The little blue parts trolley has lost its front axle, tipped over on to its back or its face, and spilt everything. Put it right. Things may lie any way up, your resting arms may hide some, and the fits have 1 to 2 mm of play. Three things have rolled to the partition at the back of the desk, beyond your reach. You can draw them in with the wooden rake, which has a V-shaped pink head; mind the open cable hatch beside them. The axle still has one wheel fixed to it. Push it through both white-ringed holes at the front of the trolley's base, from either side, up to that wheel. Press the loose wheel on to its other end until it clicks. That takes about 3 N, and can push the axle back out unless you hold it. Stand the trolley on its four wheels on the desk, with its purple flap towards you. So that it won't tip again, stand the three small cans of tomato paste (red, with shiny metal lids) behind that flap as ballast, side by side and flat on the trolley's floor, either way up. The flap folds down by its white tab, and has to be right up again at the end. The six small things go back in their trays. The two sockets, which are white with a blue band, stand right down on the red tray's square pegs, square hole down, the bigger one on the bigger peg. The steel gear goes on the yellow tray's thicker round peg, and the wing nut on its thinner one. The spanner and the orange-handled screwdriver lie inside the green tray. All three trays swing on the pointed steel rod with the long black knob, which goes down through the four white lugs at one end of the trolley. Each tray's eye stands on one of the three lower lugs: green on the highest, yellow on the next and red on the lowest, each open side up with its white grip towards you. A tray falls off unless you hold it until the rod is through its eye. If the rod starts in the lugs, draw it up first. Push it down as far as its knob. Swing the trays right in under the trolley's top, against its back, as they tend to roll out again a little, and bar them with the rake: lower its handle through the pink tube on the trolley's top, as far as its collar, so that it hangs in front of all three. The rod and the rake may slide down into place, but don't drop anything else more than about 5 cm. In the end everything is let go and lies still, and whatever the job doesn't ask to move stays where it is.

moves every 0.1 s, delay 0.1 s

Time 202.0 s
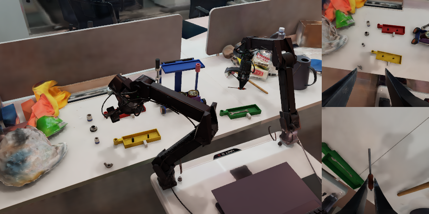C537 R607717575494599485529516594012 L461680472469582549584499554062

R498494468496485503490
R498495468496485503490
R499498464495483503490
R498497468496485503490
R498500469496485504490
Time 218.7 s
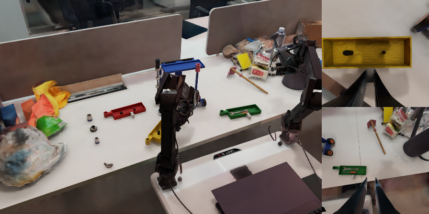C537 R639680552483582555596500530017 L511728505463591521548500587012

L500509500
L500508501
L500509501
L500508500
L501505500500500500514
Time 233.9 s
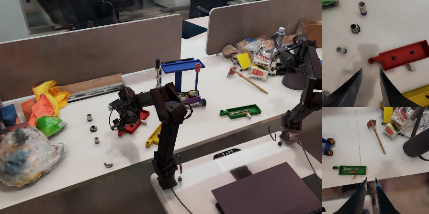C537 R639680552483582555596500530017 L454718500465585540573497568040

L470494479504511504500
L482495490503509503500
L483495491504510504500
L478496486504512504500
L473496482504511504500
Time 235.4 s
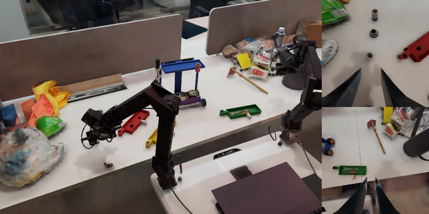C537 R639680552483582555596500530017 L431720483473578556589499545043

L494497501503504502500
L497497502503503501500
L499496504502502501500
L499495504
L499495504
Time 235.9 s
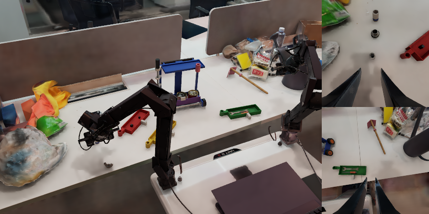C537 R639680552483582555596500530017 L430720482474578557590499543043

L498496503
L499496503
L499497502
L500498501
hold
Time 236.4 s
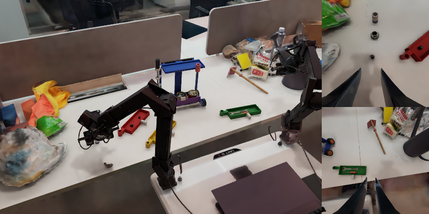C537 R639680552483582555596500530017 L430719483474577558591499542043

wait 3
L496510508
L493518514
L494517512
L494515509
L494514508
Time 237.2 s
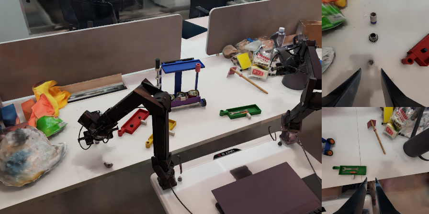C537 R639680552483582555596500530017 L427723488474576560591499541043

L494515507
L495512506500498500500
L496509504
L496508503
L497509502
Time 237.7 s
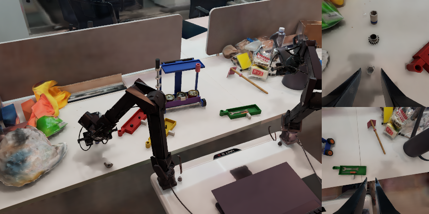C537 R639680552483582555596500530017 L426728492474575560591499541043

L497510502
L497509502
L497507502
L497504501499499500464
L498502499499499500464
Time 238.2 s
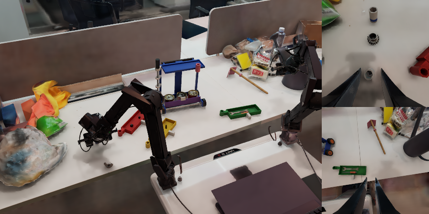C537 R639680552483582555596500530017 L425731493474576560591499541031

L498502498499499500477
L499502498499499500487
L499502498499499500487
L499502498499499500487
L499502498
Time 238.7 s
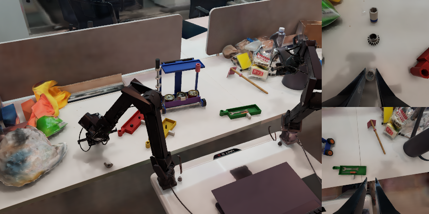C537 R639680552483582555596500530017 L425730493473575560591500541021

L499502498
L500502498
L500502498
L500502499
L500502499
L500502499
L501502499
L501501499
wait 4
L503485502
L506469505500498500490
L515464516502498500490
L519466527504498501490
L524473530504497500490
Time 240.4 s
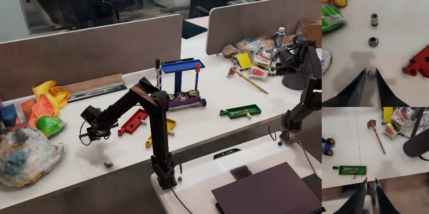C537 R639680552483582555596500530017 L429722496471578556589500545021

L514481520504497500490
L515484520504497501490
L520486524503497501490
L528483533504497501490
L516486522504498500490
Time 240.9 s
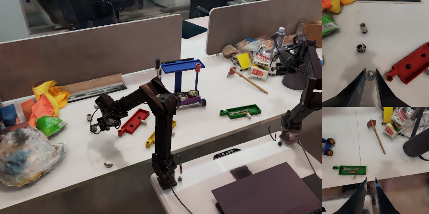C537 R639680552483582555596500530017 L439718506468578554587501550021

L516488521504497500490
L520489525504496500490
L528486534505497501490
L515486524505497501490
L514488524505497501490
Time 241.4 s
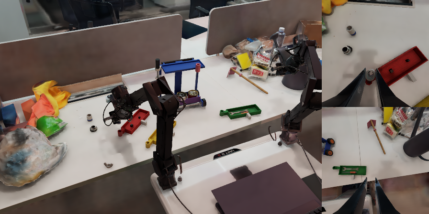C537 R639680552483582555596500530017 L450717515466578553585501553021

L519491527505496501490
L529493534505497500490
L517491525505497500490
L514492524505496500490
L518496527505496500490
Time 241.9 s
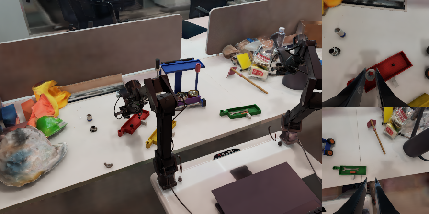C537 R639680552483582555596500530017 L458717523462578550581501559021

L525498530505497500490
L518496524505497500490
L511497520505497500490
L508500518505497500490
L508502517505498500490
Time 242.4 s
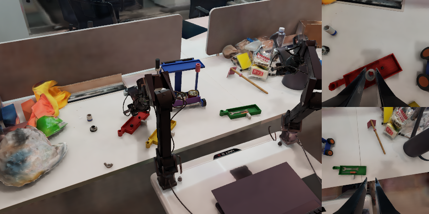C537 R639680552483582555596500530017 L466721531460578548578502563021

L508500516505499500490
L506497515506499500490
L505496514505499500490
L505496514505499500490
L505496513505499500490
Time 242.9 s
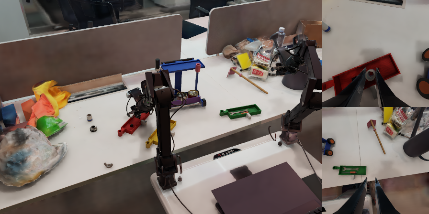C537 R639680552483582555596500530017 L469725533459578547576502564021

L505496513505500500490
L504495513505500500490
L503493511505500500490
L502491510505500500490
L501491509505500500490
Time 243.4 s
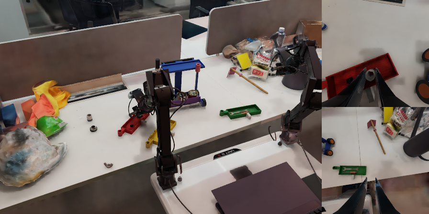C537 R639680552483582555596500530017 L470726534458578547576502565021

L501491509505501500490
L501491509504501500490
L502492509504501500490
L502493507503501499490
L502496504
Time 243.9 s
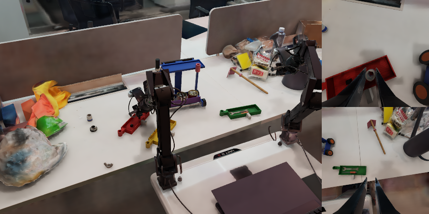C537 R639680552483582555596500530017 L470725536458576549576500565021

L501497502
L500498501
hold
hold
hold
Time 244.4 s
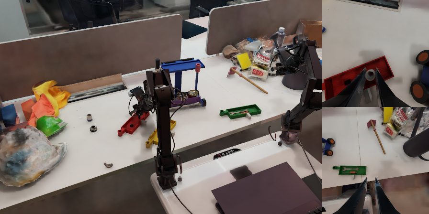C537 R639680552483582555596500530017 L470724537459576550576499565021

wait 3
L500503500500501500490
L501507499499503500490
L501508499
L500510498
L499511499
L500511498
L500511498
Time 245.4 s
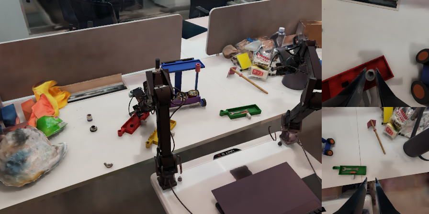C537 R639680552483582555596500530017 L471726537460576551578498563021

L500512498
L500511499
L501509498
L500505499
L500504498
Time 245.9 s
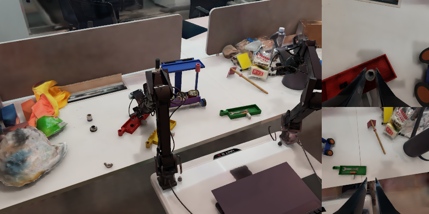C537 R639680552483582555596500530017 L471729537460576551578499563021

L500504498
L500504498
L500504499
L500503499
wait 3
L500500499500500500514
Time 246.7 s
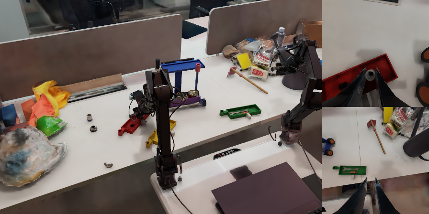C537 R639680552483582555596500530017 L471729537460576551578499563021

L500500499500500500505
hold
hold
hold
hold
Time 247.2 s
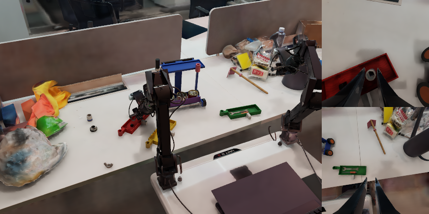C537 R639680552483582555596500530017 L471730537460577551578499563026

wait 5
L501488499
L502475497
L490470493500502500504
L476472490500504500500
L466484488498505500509
L466491490498506500507
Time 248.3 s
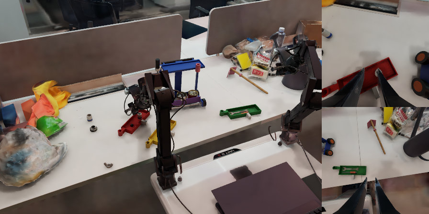C537 R639680552483582555596500530017 L463718534461576553579498561031

L468495491499506500500
L467495492499506500508
L465494494500506501507
L466496494500506501500
L467500494499506500508
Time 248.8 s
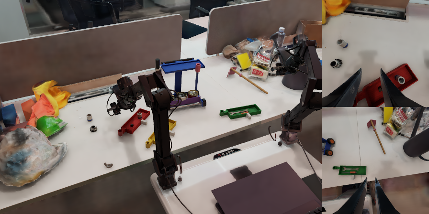C537 R639680552483582555596500530017 L445716529464576554583499555041

L466500495499506500508
L466500494499506500505
L466501494499506500505
L467502495500506499505
L470502496500506499500
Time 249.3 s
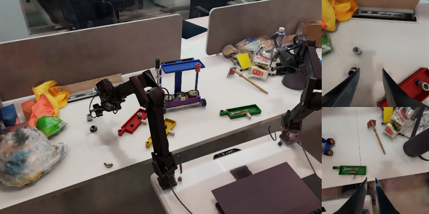C537 R639680552483582555596500530017 L428715525467576556587500550052

L481502498500505499500
L486504500500505499500
L486505502500504499500
L486505502500504499500
L488504501
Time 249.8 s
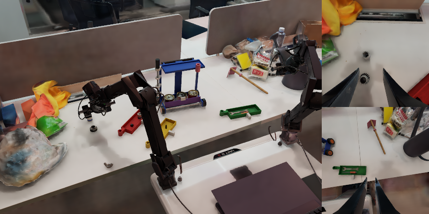C537 R639680552483582555596500530017 L418716525470576558589500545052

L492503502
L494504502
L494503502500502499500
L493503501
L493503501500503499500
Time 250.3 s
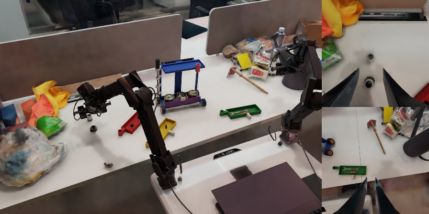C537 R639680552483582555596500530017 L414717525471576558590501544052

L495503501
L499502501
L501501502
L501501502
L501501502
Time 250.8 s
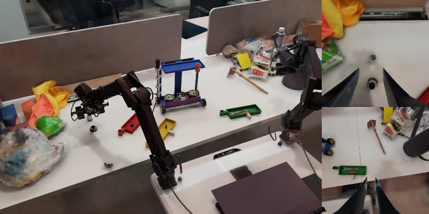C537 R639680552483582555596500530017 L413718524472576559590501543052

L502502502
L501501501
hold
hold
hold
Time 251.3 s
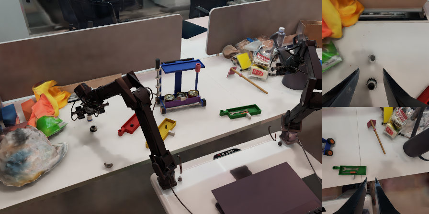C537 R639680552483582555596500530017 L413718525473576559591499542052

hold
L497510507
L494518513
L495517512
L495511512
L493507512
L493509510
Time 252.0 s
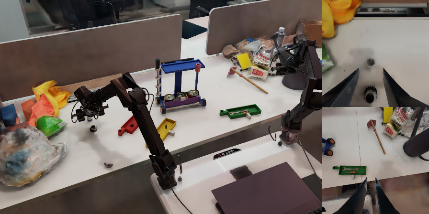C537 R639680552483582555596500530017 L411725530475576559591499541052

L495509508
L495505506
L495503506
L495504506
L496505506
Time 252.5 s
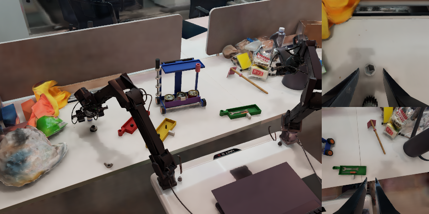C537 R639680552483582555596500530017 L410729533474576559591499541052

L496505505
L496502504
L497500503501499501460
L498499502501499501460
L498499501500499501471
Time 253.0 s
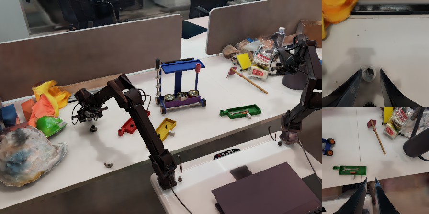C537 R639680552483582555596500530017 L409731534474576559591499541027

L499499501500499501485
L499499501500499501485
L499499501500499500485
hold
hold
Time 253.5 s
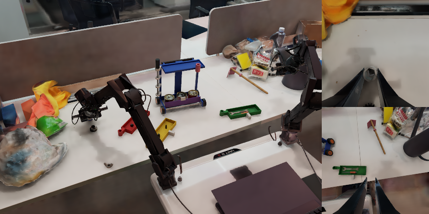C537 R639680552483582555596500530017 L409731534474576559591499542027

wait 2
L504483499500498500490
L508466497500497500490
L519462495501495500490
L529469494501494500490
L536481492500493499490
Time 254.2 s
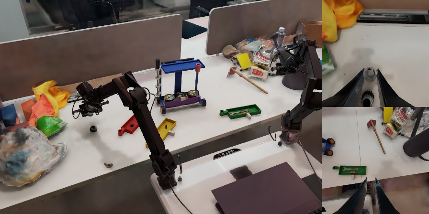C537 R639680552483582555596500530017 L415719532470576557588499547027

L523490493500495499490
L522491493501494500490
L527492489501492500490
L534490490501492501490
L523490497502495501490
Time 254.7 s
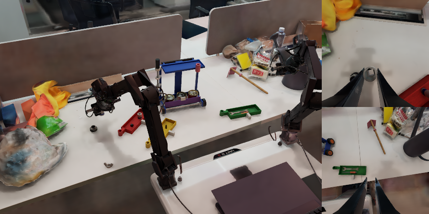C537 R639680552483582555596500530017 L430716528466577553584499555027

L522494495501494501490
L527498491501492501490
L535498489501492501490
L524496495502494501490
L521499494501493501490
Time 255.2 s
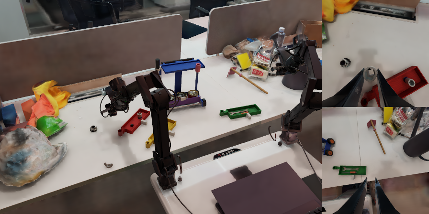C537 R639680552483582555596500530017 L444715526462577551579499561027

L525503491501492501490
L531505490501492500490
L523502493501493500490
L514505495501493501490
L510510494501494501490
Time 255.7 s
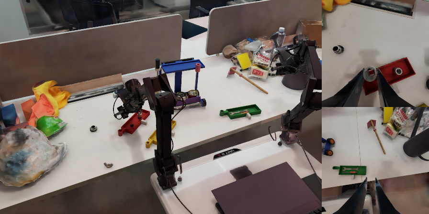C537 R639680552483582555596500530017 L456717523458577548573498568027

L509512494500495501490
L508509497501496501490
L505506498501496502490
L503506497501497501490
L502506497500497501490
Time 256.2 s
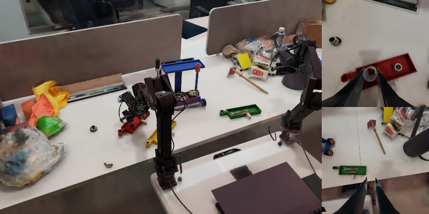C537 R639680552483582555596500530017 L460722521455577546570498571027

L503506497500497501490
L504506498500497501490
L503506497500497501490
L500504498
L498502498
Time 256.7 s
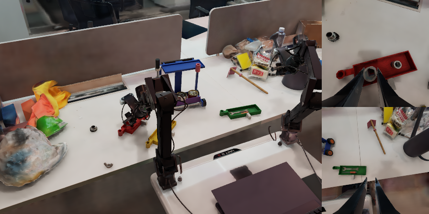C537 R639680552483582555596500530017 L463724521455577545568498573027

L498501498
L498500498
L498501498
L498500499
hold
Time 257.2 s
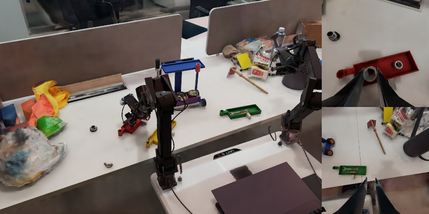C537 R639680552483582555596500530017 L462724520453577544567498574027

hold
hold
L501504500
L502508501501500499490
L501507501
L501503501
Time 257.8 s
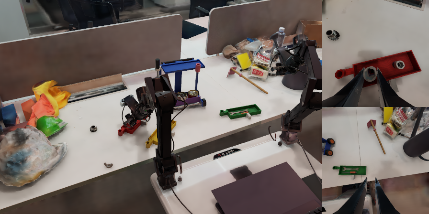C537 R639680552483582555596500530017 L462726520453577544567498574027

hold
L501503501
L501505501
L502506501
L502506501
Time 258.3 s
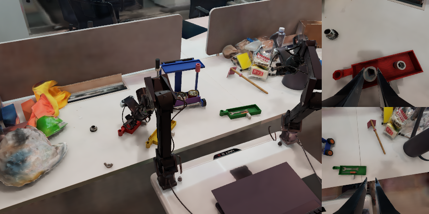C537 R639680552483582555596500530017 L462727520453576545567498574027

L502507501
L502509500
L501507500
L501503500
hold
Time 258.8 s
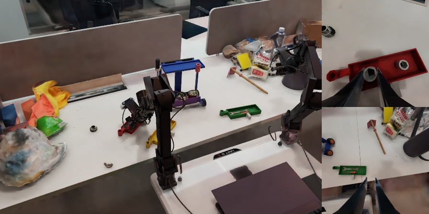C537 R639680552483582555596500530017 L462730520453576545567498574027

hold
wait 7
L501501500500500500514
L501501500500500500505
hold
hold
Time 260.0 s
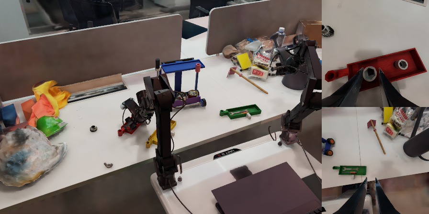C537 R639680552483582555596500530017 L463730521454576545567497574033

hold
hold
hold
hold
hold
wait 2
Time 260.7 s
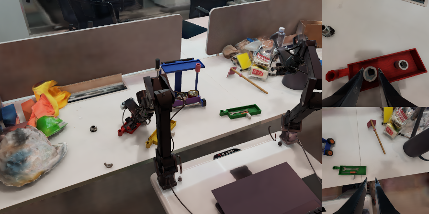C537 R639680552483582555596500530017 L462730520453576545567497574032

hold
L501487499
L503475498
L490467494500495500507
L477469489500490500507
L467481485498488500515
L464490486498489500511
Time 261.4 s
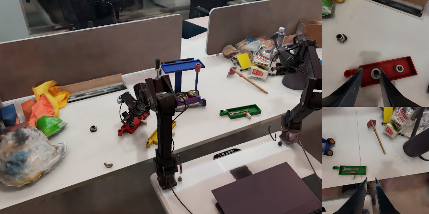C537 R639680552483582555596500530017 L456718518449576541560497580042

L464495488499490500506
L464498490499490500512
L464499492499491500511
L467500492499492500507
L478500495499495500500
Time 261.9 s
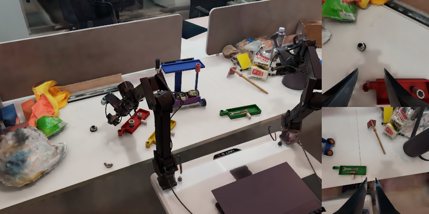C537 R639680552483582555596500530017 L438718513442576530545498589058

L483501498500496499500
L484503499500496499500
L484503498500496500500
L487502499
L488500501501498500500
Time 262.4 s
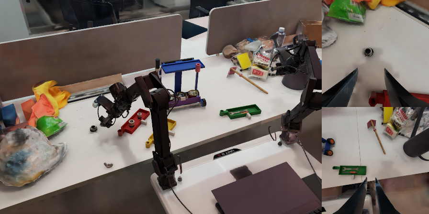C537 R639680552483582555596500530017 L431720511441577525539499592058

L489499502501498500500
L491499502501498500500
L492500501
L492500501501498500500
L492499501
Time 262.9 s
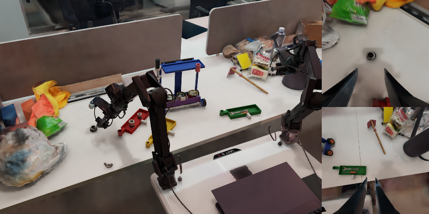C537 R639680552483582555596500530017 L427721511440577523536499593058

L495498502
L497497502
L499497502
L499497502
L499497502
L499497502
L499498502
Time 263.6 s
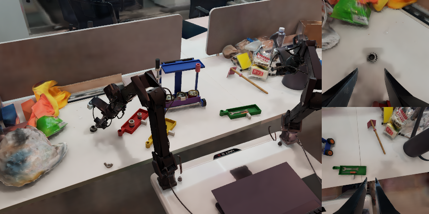C537 R639680552483582555596500530017 L426721511440577523535499594058

hold
hold
hold
L492509503
L485517505
L487516504
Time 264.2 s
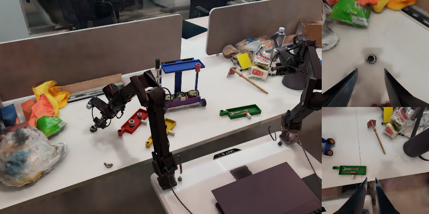C537 R639680552483582555596500530017 L423724512440577523534498594058

L489513505
L490510506500500501500
L490512504
L492510503
L494507502
